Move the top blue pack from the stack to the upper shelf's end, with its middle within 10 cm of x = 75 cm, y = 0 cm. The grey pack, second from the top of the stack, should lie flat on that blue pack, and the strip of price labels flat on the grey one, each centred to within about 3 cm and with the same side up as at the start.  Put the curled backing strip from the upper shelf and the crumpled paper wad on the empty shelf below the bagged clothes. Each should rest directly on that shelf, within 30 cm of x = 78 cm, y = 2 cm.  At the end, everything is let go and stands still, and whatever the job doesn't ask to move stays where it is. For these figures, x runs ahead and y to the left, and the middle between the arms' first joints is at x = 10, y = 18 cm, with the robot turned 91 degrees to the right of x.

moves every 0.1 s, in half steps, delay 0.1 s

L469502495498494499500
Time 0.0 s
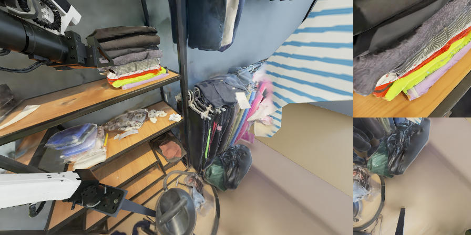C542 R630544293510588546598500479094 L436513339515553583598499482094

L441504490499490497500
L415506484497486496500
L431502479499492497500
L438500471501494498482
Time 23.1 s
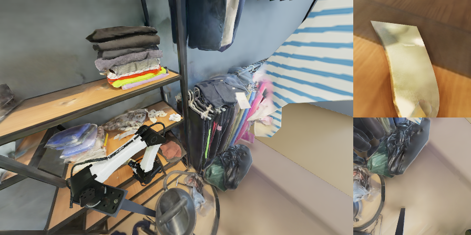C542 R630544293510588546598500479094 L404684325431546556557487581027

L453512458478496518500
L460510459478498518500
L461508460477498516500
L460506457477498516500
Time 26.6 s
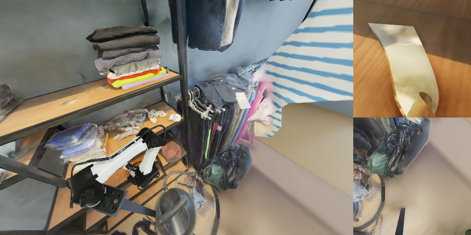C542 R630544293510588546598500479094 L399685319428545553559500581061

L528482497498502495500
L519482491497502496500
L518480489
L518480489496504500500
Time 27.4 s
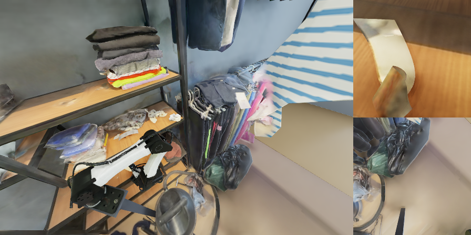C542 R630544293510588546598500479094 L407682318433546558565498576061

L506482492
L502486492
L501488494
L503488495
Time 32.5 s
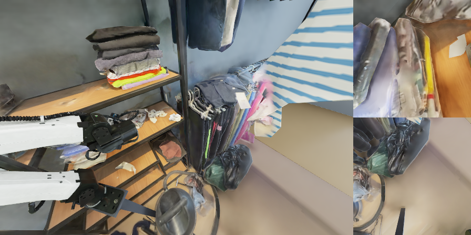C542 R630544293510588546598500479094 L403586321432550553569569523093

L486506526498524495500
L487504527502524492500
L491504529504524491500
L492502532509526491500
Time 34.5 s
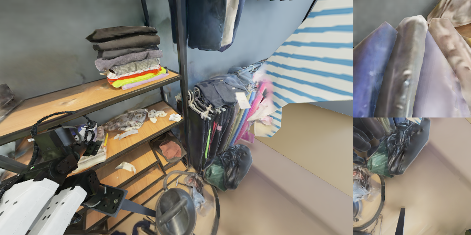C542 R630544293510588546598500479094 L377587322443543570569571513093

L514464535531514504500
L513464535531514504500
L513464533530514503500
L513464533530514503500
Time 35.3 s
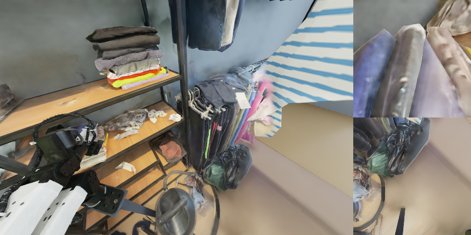C542 R630544293510588546598500479094 L378588324445539574569571514093

L504464520518506504500
L501466516518502504500
L498466510515500505500
L497474507512500503500
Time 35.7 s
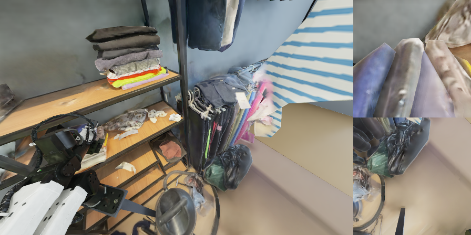C542 R630544293510588546598500479094 L379586326448535578570570516093

L496484503505498503500
L499492502
L498496499
L496500498
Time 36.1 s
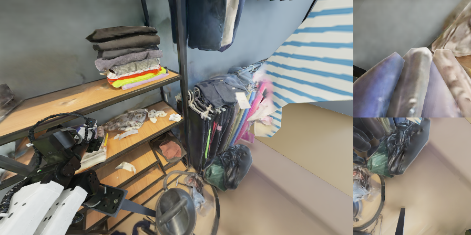C542 R630544293510588546598500479094 L379583327448531579569570518093

hold
L497486501509502500500
L499472502516504499500
L496468503521508499500
L496470503521514497500
L492482503517518497500
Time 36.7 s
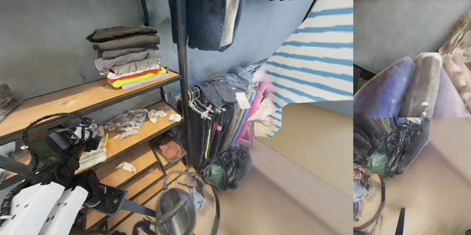C542 R630544293510588546598500479094 L377580326447526581569569523093

L496494505512524497500
L500502509508530497500
L504504511507534499500
L513504515505532498500
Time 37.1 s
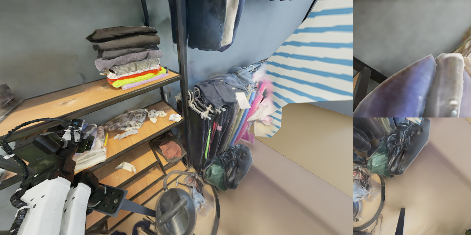C542 R630544293510588546598500479094 L372578324449521583570566527093

L519510516504530500500
L519512516504526500500
L514516509503520499500
L509518504501514498500
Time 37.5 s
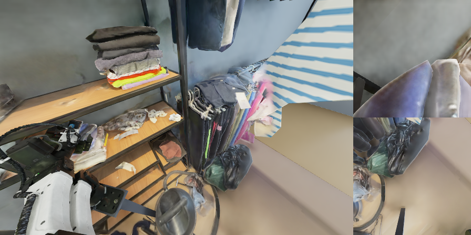C542 R630544293510588546598500479094 L371578325457519588572565521093

L511522505501510498500
L511530505499508497500
L510530502497506496500
L508528502496504494500
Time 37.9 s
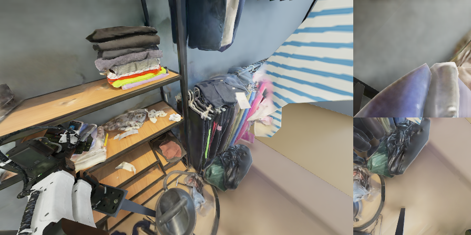C542 R630544293510588546598500479094 L372578326459516590572567521093

L508528502494504493500
L508528502494504493500
L507528499494504493500
L507528499494504493500
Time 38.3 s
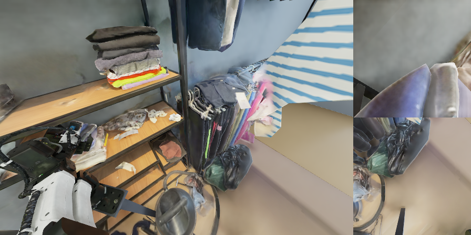C542 R630544293510588546598500479094 L372578326460515590571567521093

L506526501494504493500
L506524501494502493500
L504522500494502493500
L504520497494500493500
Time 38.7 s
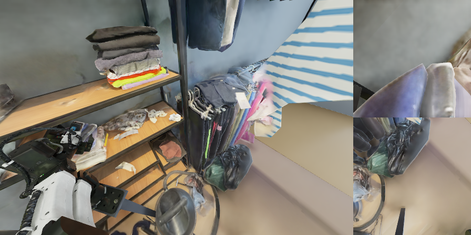C542 R630544293510588546598500479094 L372579326461515591572567520093

L502518496494500493500
L501516498495500496500
L501516498495500496500
L499514497495498496500
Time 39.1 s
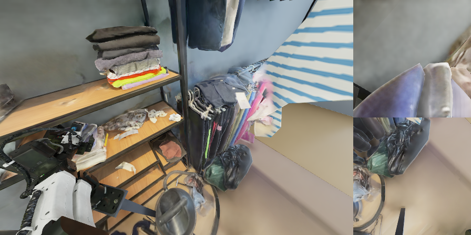C542 R630544293510588546598500479094 L373580326462516591573566519093

L499512497495498496500
L497510496
L497510496
L497508496
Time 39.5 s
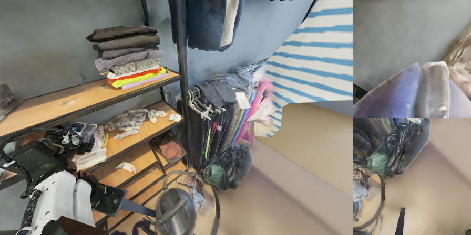C542 R630544293510588546598500479094 L373580326463517591573566518093

L496506498
L498504499
L498504499
L500500500501494489500
L501496503505492480500
L497494501504490482500
L498492499505492485500
L498490499503494488500
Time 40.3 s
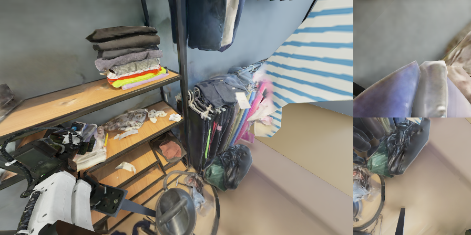C542 R630544293510588546598500479094 L373581326462518591575563519093

L498490499504494491500
L498488499503494493500
L498488499503496493500
L498488499503496493500
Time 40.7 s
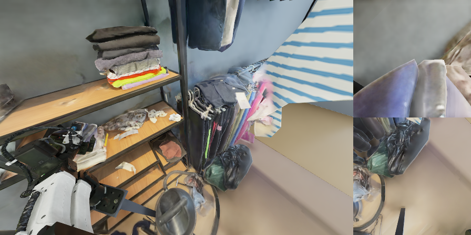C542 R630544293510588546598500479094 L373582326461519590576561520093

L498486499503496493500
L502484501508494484500
L501484503511490476500
L508484502509490480500
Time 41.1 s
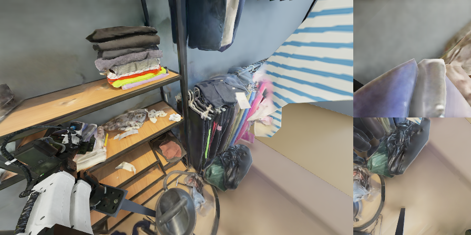C542 R630544293510588546598500479094 L373582326461520590578560521093

L513486500507490485500
L514488498505492489500
L514490498503492493500
L514490498501490494500
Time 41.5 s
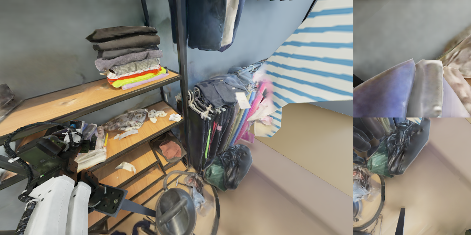C542 R630544293510588546598500479094 L374581326458521588580555526093

L517490497500488496500
L511490496502490496500
L501490494504492497500
L494490495504494495500
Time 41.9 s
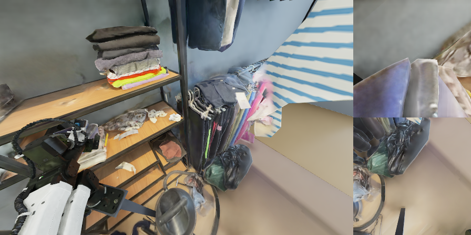C542 R630544293510588546598500479094 L378581327455522586579555527093

L496488498504496495500
L498486499506498496500
L498486499506498496500
L498488499505498498500
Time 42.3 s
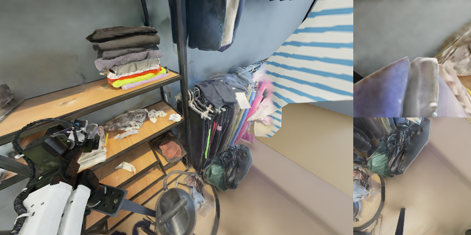C542 R630544293510588546598500479094 L378581326455523586579554527093

L498488499
L498492499
L498492499
L500492500
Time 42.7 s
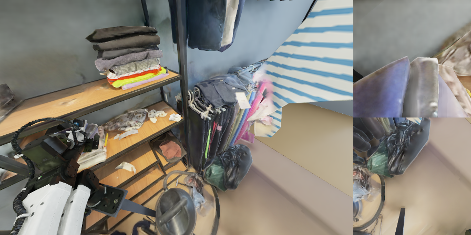C542 R630544293510588546598500479094 L377581326454523586580553528093

L499492502
L499494502
L501494503
L501494503
L501494503
L501494503
L499494502
L499494502
L499494502
L501494503
L499494502
L499494502
L498494499
L500496500
L502494501
L502492501
L505492503499498502500
L511494505499496502500
L515494507
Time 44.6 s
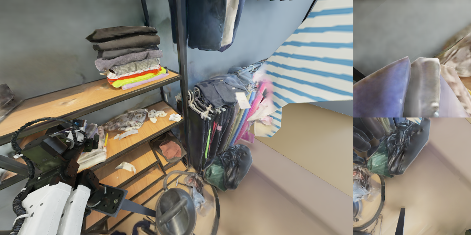C542 R630544293510588546598500479094 L378581326453523585580553529093

L508496502500494500500
L499496497501492498500
L495496496501494498500
L495496496
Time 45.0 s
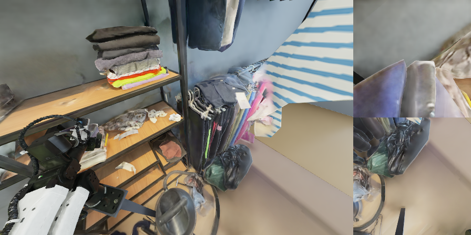C542 R630544293510588546598500479094 L380581327453523585579554529093

L497496496
L498496499
L498496499
L498496499
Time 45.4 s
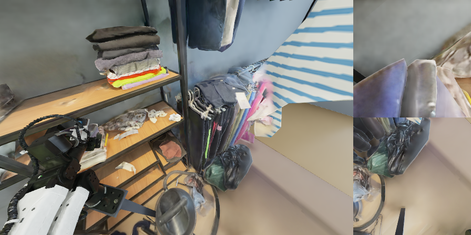C542 R630544293510588546598500479094 L379581327452523585579554530093

hold
hold
hold
L495498497497504505495
L489500495493508510495
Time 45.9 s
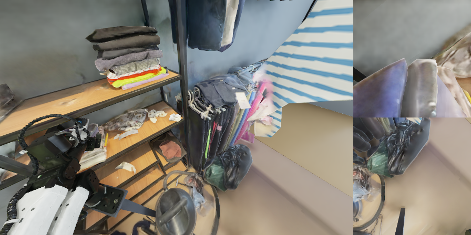C542 R630544293510588546598500479094 L379580327452523584579553531093

L488500492490512517494
L495502496486520520494
L506502501485524524494
L511502505485526524494
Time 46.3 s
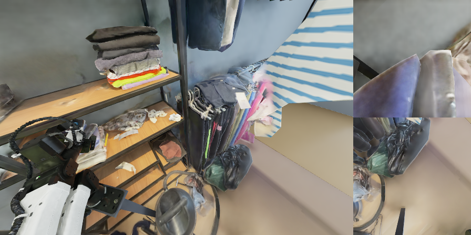C542 R630544293510588546598500479094 L374580324448524582575559530084

L515502507483528527494
L513502506482526529494
L511502505482524534494
L509502504481524535494
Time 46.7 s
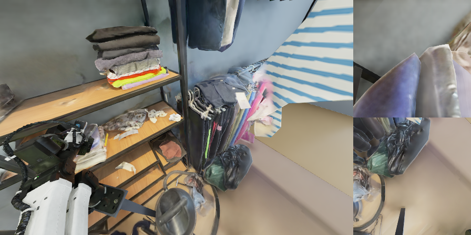C542 R630544293510588546598500479094 L374580324452525584570568521075

L508502506485520528494
L508502506491516520494
L510502507494512513494
L508500506498510510494
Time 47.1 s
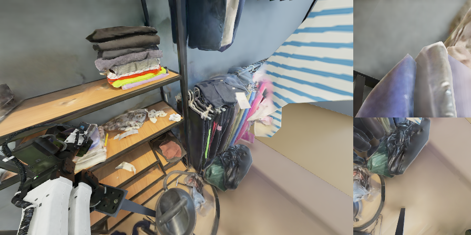C542 R630544293510588546598500479094 L374581324454525585564575513068

L506500505498508508494
L506500505499508506494
L505500504500506504495
L503500504
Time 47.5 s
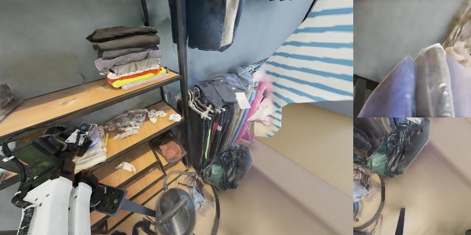C542 R630544293510588546598500479094 L375581324455525586562578510059

hold
hold
hold
hold
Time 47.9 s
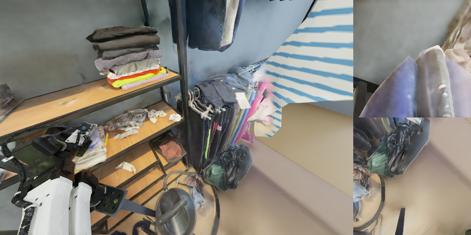C542 R630544293510588546598500479094 L375580324456524586561578509057

hold
L500504500
L500506500
L500506500
L501506498
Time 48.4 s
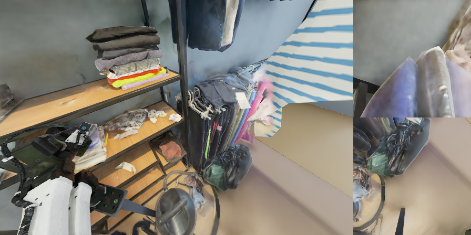C542 R630544293510588546598500479094 L375580324456524587561578509057

L503506499496500505495
L504506500492500512495
L506508501489498519494
L505508498486498525494
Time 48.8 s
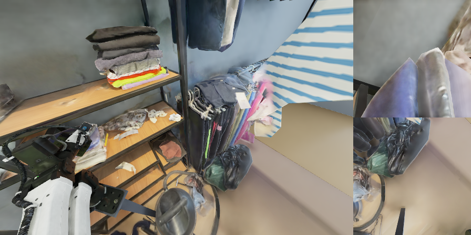C542 R630544293510588546598500479094 L376580325457523587559580508052

L502510496484496526494
L497512492481492526500
L495514491484492521500
L492514489487492514500
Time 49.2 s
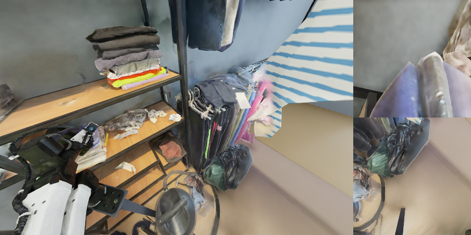C542 R630544293510588546598500479094 L378580326456522587549587503046

L488514488489490506500
L492512489490492502500
L492514489493492501500
L492512489493492501500
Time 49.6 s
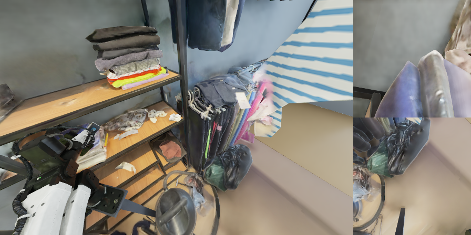C542 R630544293510588546598500479094 L378580326454522586546589502046

L493512490494494499500
L496510494494496499500
L498510495
L499508497
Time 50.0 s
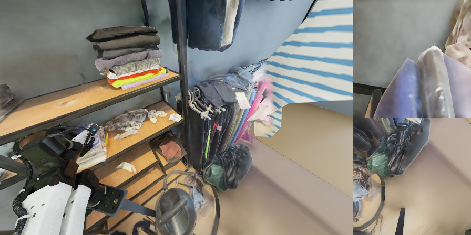C542 R630544293510588546598500479094 L377581325452523585545589501046

L501506498
L501506498
L501504498
L501504498
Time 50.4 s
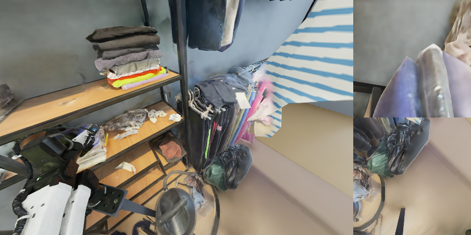C542 R630544293510588546598500479094 L377581325451523584545590501046

hold
L503502499
L504502502
L504502502
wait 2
L504504502492502512500
L506504505484502526500
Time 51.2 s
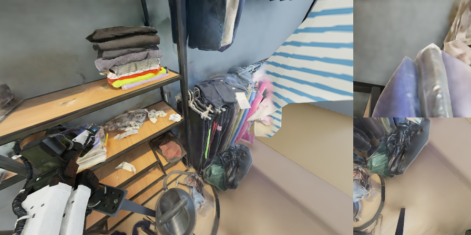C542 R630544293510588546598500479094 L377581325452524584544590500046

L506506505479502535495
L505506503478502538495
L502506501473500543500
L502508501472500546500
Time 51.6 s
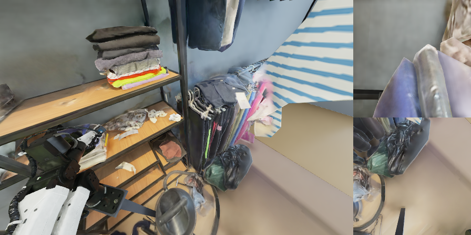C542 R630544293510588546598500479094 L379582326451524584533594492041

L497506501479498535500
L492504498489496524500
L489502499496496514500
L491500500498496508500
